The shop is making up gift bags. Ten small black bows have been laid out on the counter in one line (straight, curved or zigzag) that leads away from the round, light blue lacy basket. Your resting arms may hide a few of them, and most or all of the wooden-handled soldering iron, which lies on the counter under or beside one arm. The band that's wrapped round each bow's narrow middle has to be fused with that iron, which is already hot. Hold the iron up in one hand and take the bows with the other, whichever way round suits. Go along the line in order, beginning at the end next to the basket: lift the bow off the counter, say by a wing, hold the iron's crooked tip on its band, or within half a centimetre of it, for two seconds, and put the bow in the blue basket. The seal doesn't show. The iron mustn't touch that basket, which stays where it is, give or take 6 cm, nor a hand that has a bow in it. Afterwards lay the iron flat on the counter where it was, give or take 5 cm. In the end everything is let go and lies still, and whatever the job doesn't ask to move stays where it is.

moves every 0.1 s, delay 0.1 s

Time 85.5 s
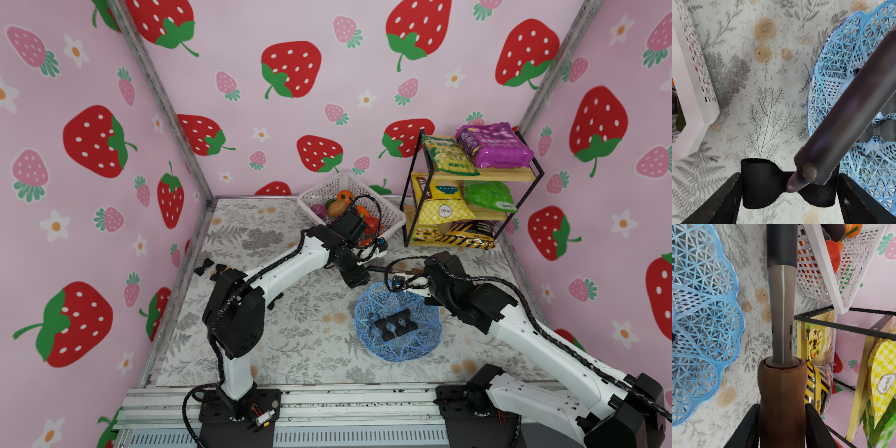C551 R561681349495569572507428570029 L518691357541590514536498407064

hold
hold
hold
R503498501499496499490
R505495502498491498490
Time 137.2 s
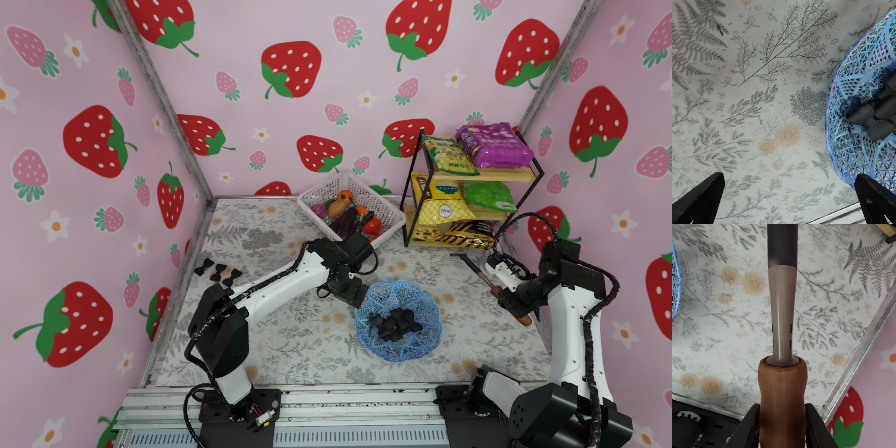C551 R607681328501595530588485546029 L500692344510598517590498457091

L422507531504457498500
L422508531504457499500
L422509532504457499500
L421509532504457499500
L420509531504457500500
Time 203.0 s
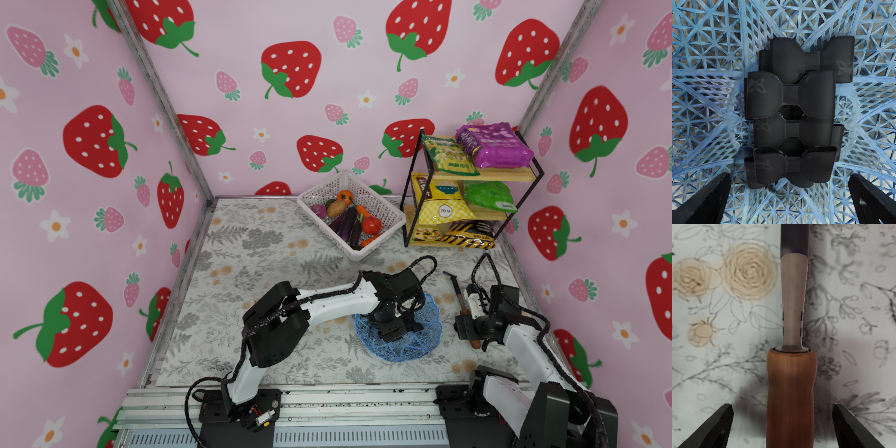C551 R596721327496593537600502507069 L537712328521597507537498407082

R502498501
R501498502
R501498502
R501498502
R501498502
R500498502
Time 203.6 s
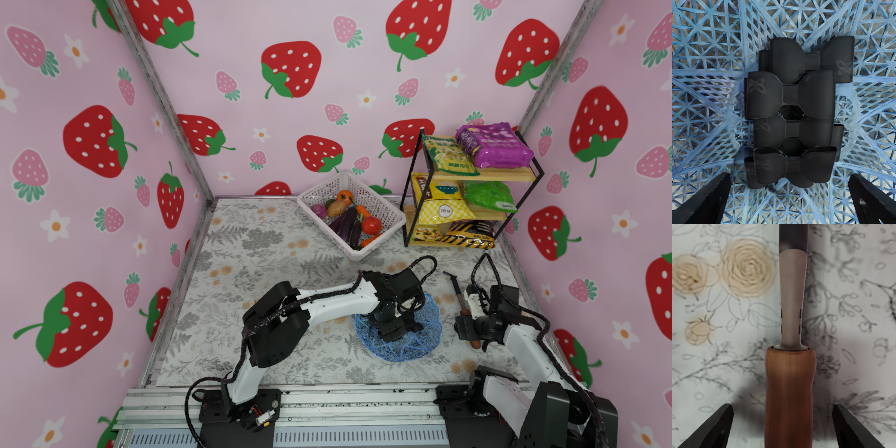C551 R596721327496593536600501507069 L537712328521597507537498407082

R500498502
R500498502
R500499502
hold
hold
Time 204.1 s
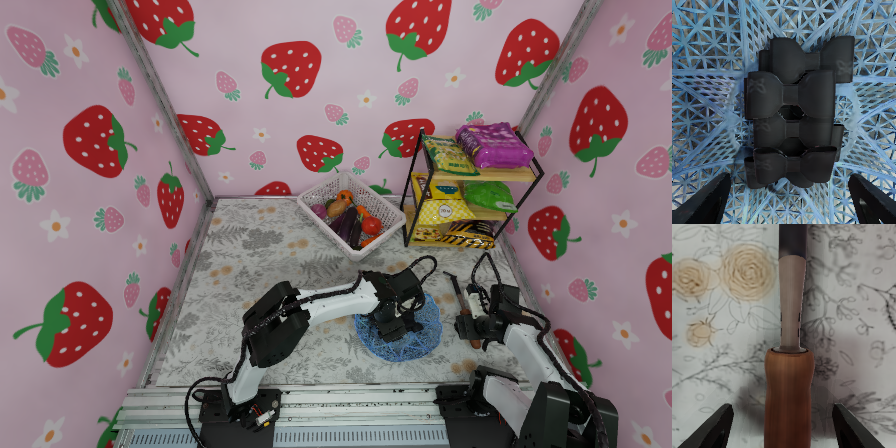C551 R596721327496593537600501508069 L537712328521597507537498407082

hold
R497496490495501501500 L492492496498500503500
R494492479491501502500 L484486492496500507500
R496474482492501502512 L486464493498500504500
R497459487495501501512 L493443497501500499500
R499448497499500501513 L486435494502500496507
R500447500501500500508 L476433488503500494507
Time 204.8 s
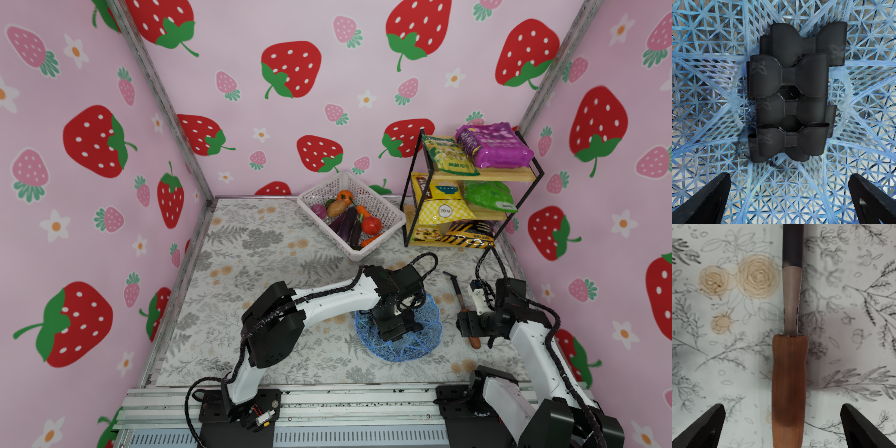C551 R596710326497594535600501507082 L534704327517598505537498407084

R499461498500501500507 L471450485502500496506
R498474496499500501500 L472468486
R498490493 L480489491
R498497493 L487500494499500503500
R497501495 L493500497
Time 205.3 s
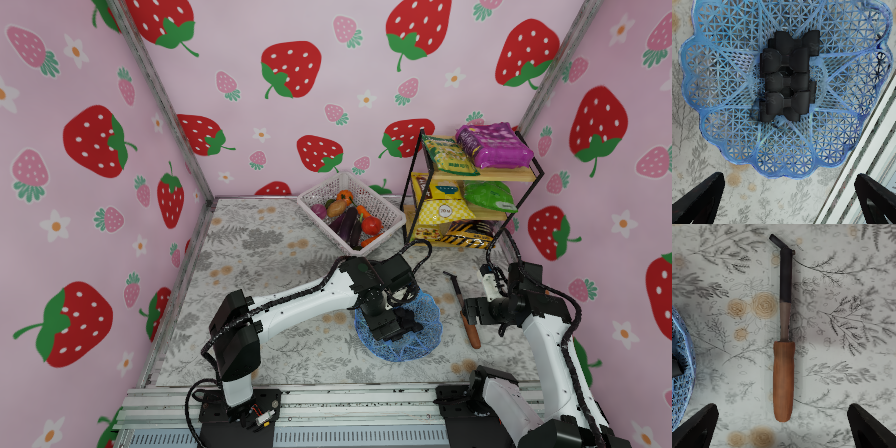C551 R596696328497592539600500507091 L527688323523597507537499407091

R498501497 L495498498
R498500498 L496498498
R499500499 L497497498
R499500499 L497497498
L498496499
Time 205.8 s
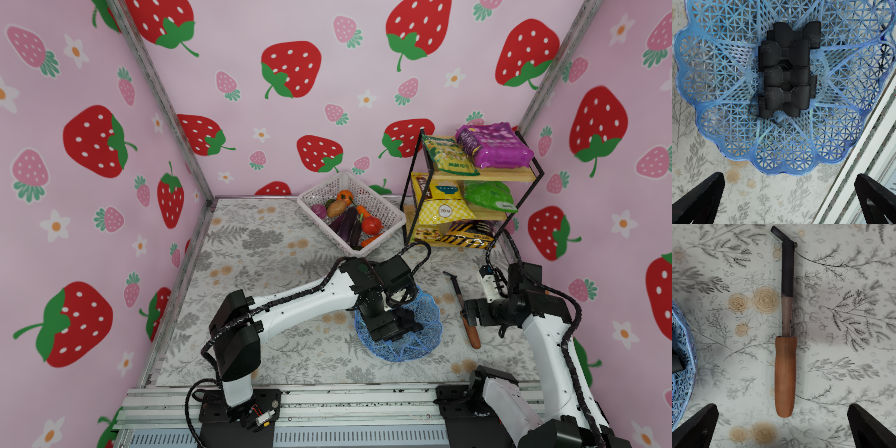C551 R596696327497593537600500507091 L526689323521597507536498407091

L499497499
L499497500
hold
hold
hold
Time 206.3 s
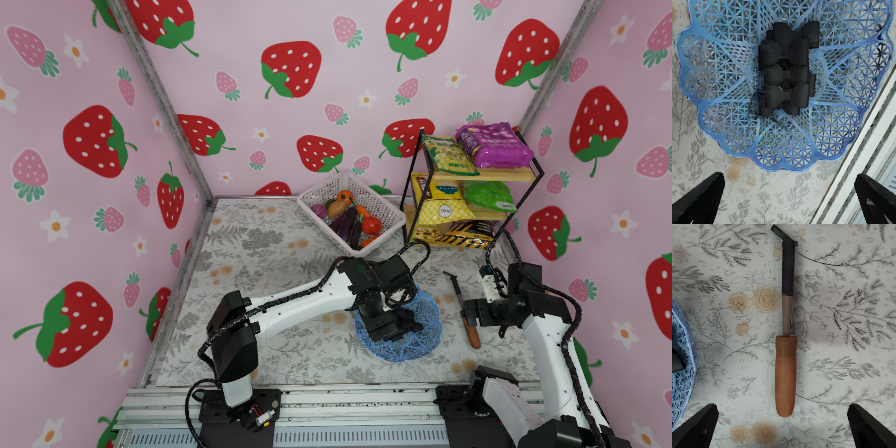C551 R596696327497593537600500507091 L526688322522597507536498407091

hold
hold
hold
hold
hold
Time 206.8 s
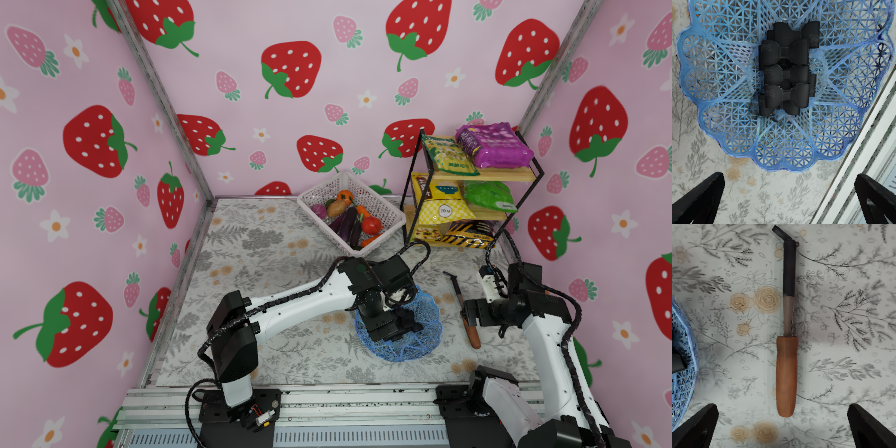C551 R596696327496593537600501507091 L526688322522597507536499407091

hold
hold
hold
hold
hold
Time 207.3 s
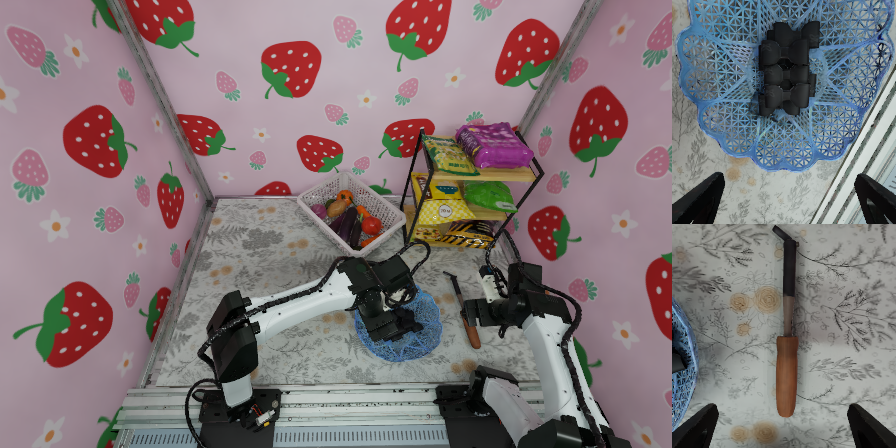C551 R596696327496593537600501507091 L526688322522597507536499407091

done
